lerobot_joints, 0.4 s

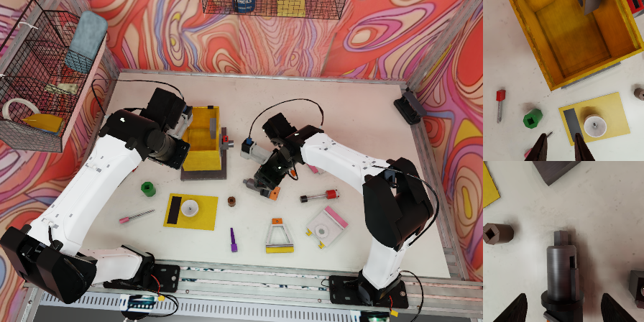R joints 38 109 79 -46 -19 -21, 288 -13 63, -2 40 -92, 87 -44 -21, 61. L joints -21 76 78 -71 -8 1, 275 223 207, 36 1 -93, -32 -94 -13, 25. Camera -87 24 853, 48 3 -88, 6 -100 0
{"right_j1.pos": 37.6, "right_j2.pos": 109.2, "right_j3.pos": 79.0, "right_j4.pos": -45.6, "right_j5.pos": -19.5, "right_j6.pos": -21.2, "right_grip.pos": 67, "left_j1.pos": -21.1, "left_j2.pos": 76.1, "left_j3.pos": 77.8, "left_j4.pos": -71.2, "left_j5.pos": -7.9, "left_j6.pos": 0.7, "left_grip.pos": 27}

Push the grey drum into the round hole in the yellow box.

{"right_j1.pos": 37.9, "right_j2.pos": 110.4, "right_j3.pos": 79.2, "right_j4.pos": -44.0, "right_j5.pos": -21.0, "right_j6.pos": -21.9, "right_grip.pos": 66, "left_j1.pos": -26.0, "left_j2.pos": 69.6, "left_j3.pos": 73.3, "left_j4.pos": -61.7, "left_j5.pos": -5.8, "left_j6.pos": -4.9, "left_grip.pos": 27}
